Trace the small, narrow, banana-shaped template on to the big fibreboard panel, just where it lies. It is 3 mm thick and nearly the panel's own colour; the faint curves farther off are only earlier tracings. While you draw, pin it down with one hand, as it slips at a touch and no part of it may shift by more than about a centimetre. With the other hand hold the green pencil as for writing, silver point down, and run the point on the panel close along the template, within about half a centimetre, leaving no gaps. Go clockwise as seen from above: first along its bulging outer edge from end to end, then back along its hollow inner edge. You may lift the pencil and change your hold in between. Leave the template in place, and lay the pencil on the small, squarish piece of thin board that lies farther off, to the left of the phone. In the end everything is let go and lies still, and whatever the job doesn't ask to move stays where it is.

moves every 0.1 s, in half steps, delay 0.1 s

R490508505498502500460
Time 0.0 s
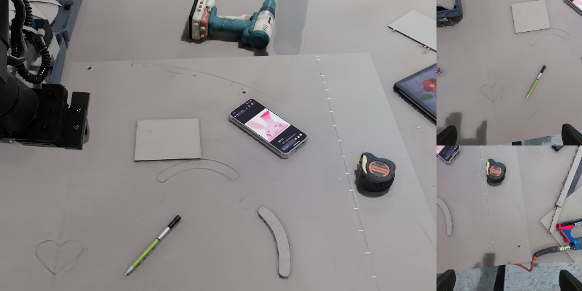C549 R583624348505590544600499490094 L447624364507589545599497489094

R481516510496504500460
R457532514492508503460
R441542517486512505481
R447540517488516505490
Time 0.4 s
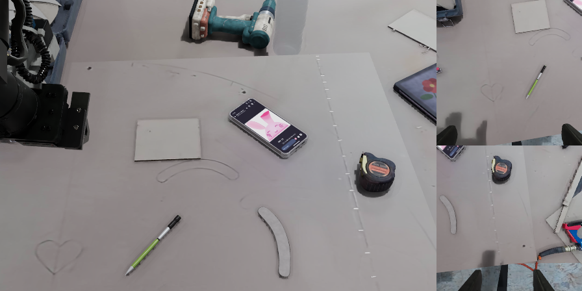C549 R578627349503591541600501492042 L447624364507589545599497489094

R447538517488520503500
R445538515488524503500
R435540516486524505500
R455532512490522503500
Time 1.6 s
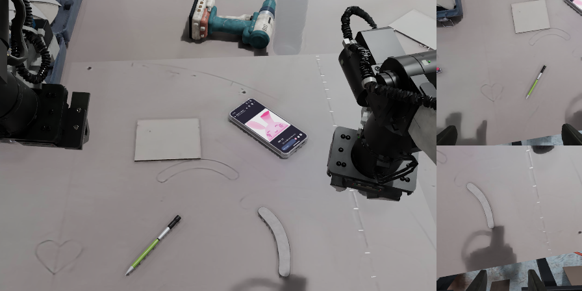C549 R546643354498598522597507477037 L447624364507589545599497489094

R433514518493516513500
R429516516493518513500
R415524516489516513500
R427520513489514511500
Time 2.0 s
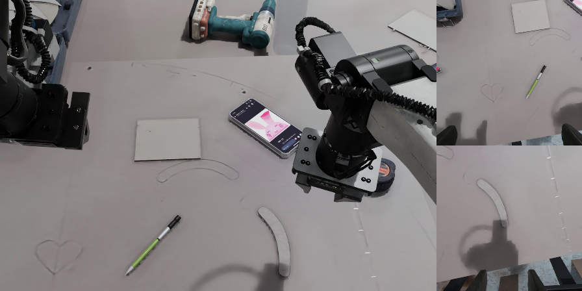C549 R536648357496598517595509471037 L447624364507589545599497489094

R429522512489516511500
R427522511489518511500
R415526512487518513500
R430520508489514511500
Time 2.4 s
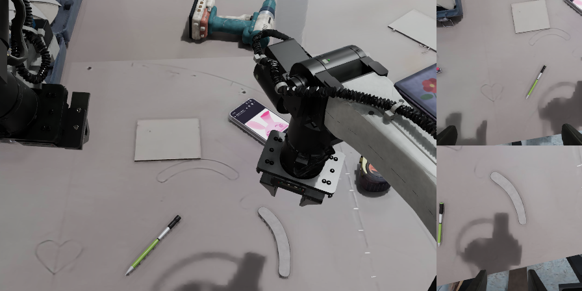C549 R525653359494599512594510466037 L447624364507589545599497489094

R432522508487514511500
R428522506485516511500
R414528508483516512500
R430526502485512509500
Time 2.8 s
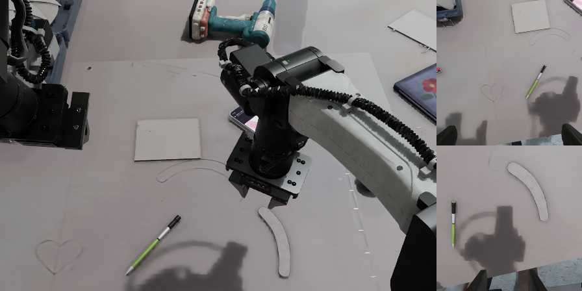C549 R515657361490599507591512461037 L447624364507589545599497489094

R433530496481514508500
R431528494479516508500
R423532493476516506500
R419544487472516504500
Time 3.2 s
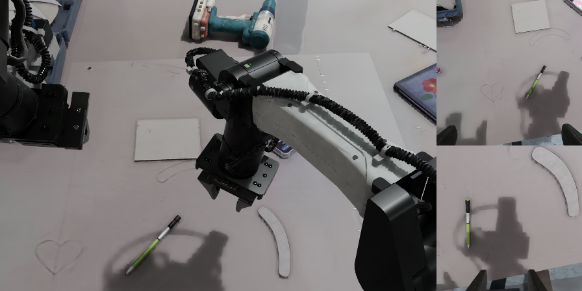C549 R504662364486599502588513455037 L447624364507589545599497489094

R422548483472516502500
R428546482472516502500
R432544486476514504500
R433544492480514506500
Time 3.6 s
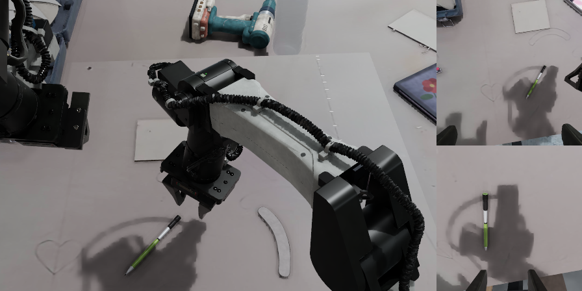C549 R490670366482598496586513450037 L447624364507589545599497489094

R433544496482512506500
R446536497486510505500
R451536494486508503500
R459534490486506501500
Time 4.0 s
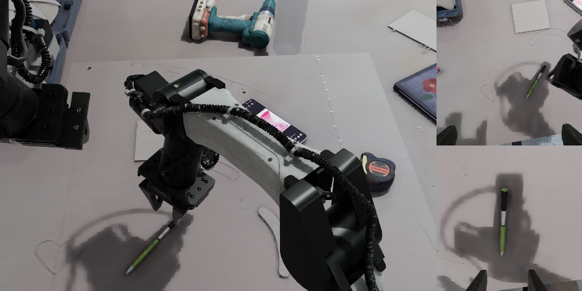C549 R481677367479597492583514446037 L447624364507589545599497489094

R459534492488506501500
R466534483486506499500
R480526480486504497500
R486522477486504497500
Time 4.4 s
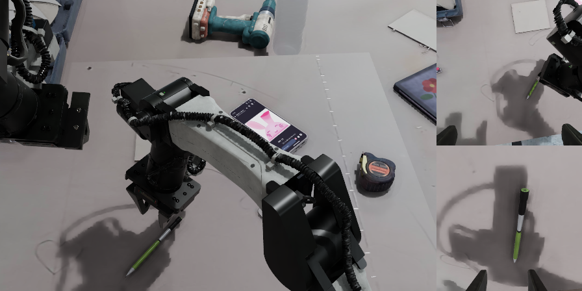C549 R475681369477597491582514444037 L447624364507589545599497489094

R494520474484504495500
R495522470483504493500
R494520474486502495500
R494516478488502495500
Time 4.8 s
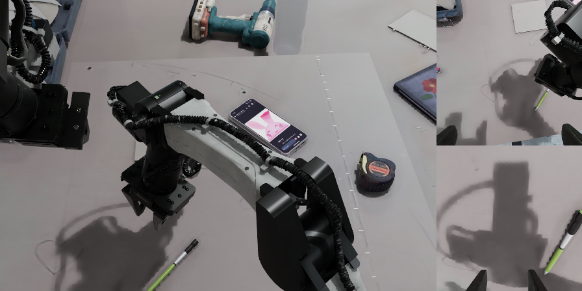C549 R473683369477597491581514443037 L447624364507589545599497489094

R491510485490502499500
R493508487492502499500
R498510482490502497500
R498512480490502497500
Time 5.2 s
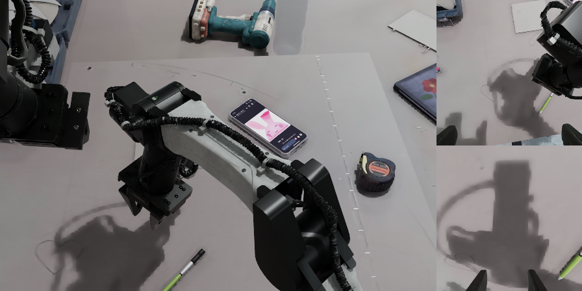C549 R472683369476597491581515443037 L447624364507589545599497489094

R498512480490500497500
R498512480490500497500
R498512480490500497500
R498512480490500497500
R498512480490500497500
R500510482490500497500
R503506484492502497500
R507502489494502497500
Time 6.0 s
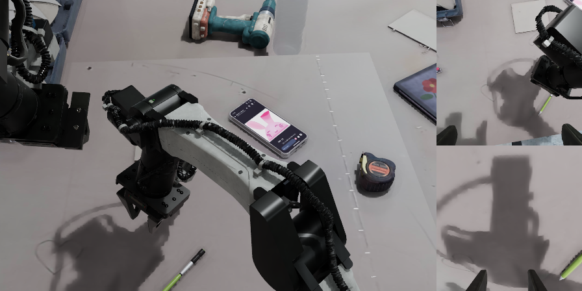C549 R471684368476596489581514443037 L447624364507589545599497489094

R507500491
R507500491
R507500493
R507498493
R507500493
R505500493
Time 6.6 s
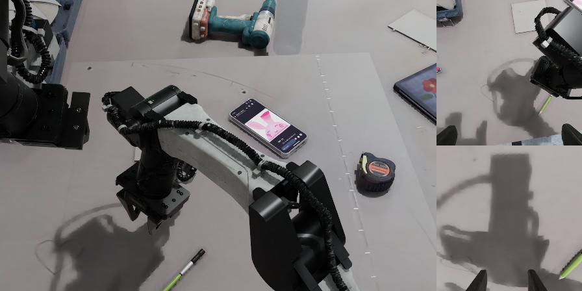C549 R471685368476596489581513442037 L447624364507589545599497489094

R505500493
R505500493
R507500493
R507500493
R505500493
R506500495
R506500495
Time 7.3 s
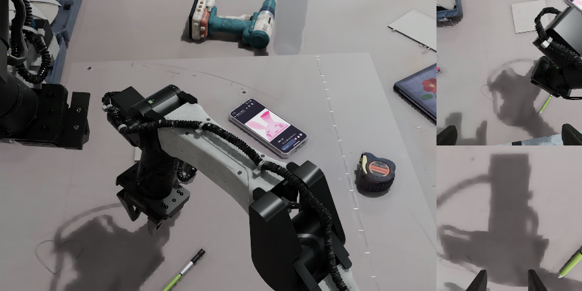C549 R471684368476596488581513442037 L447624364507589545599497489094

R504500496
R504500496
R504500496
R504500496
R506500495
R504500496
R504502496
R504500496
R515486483500502498500
R525470470502502498500
R544474450501504494500
R548458450508506495500
R537450469514506501500
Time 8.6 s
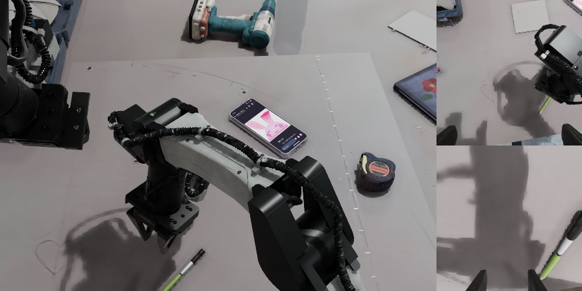C549 R477689360483597480581502441037 L447624364507589545599497489094

R538460471514508501500
R543478466510508497500
R540486470508508495500
R527496484510506497500
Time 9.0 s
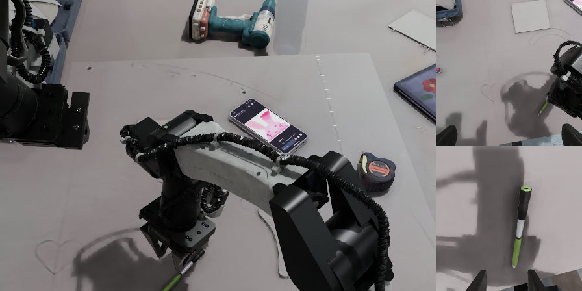C549 R484687351485596478579498439037 L447624364507589545599497489094

R518506496514504501500
R516532501510502497500
R514548503507502493500
R509536511508502495500
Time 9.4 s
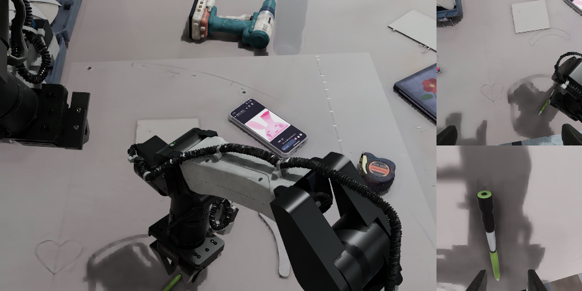C549 R486692347487596476578495437037 L447624364507589545599497489094

R511536509508500495500
R512540505505500493500
R514540505505500493500
R514540505505500493500
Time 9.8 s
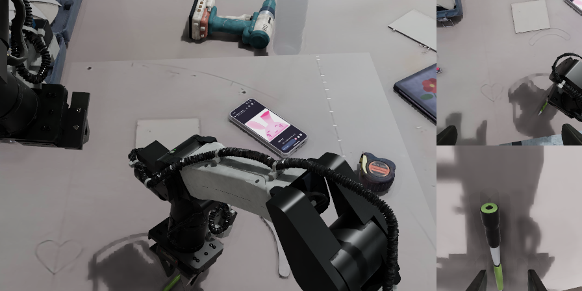C549 R486695348486596478578497437037 L447624364507589545599497489094

R514536505505500493500
R514536505505500493500
R507518507506500497477
R499500510504500502477
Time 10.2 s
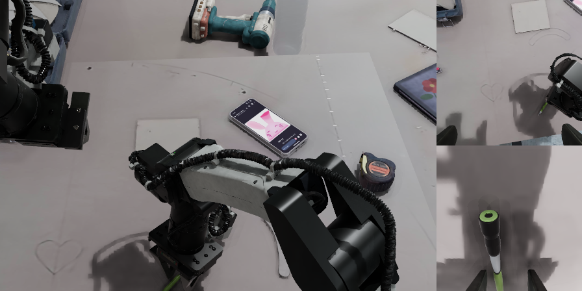C549 R485696348485597478578497437032 L447624364507589545599497489094

R503500508502502500473
R507500505502502500485
R507502505502500498493
R507502505502500498493
